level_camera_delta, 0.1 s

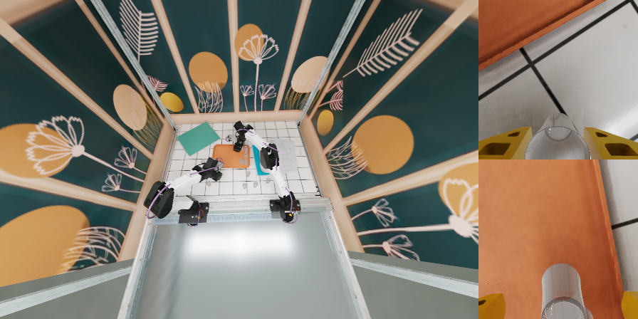R -36 890 626, -35 93 10, 24 -2 97, 70. L -173 899 390, 23 90 37, 85 0 -53, 31. Camera 946, -2 87 49, 100 2 0

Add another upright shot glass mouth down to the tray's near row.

R501499498499500500501 L499496500501500499487
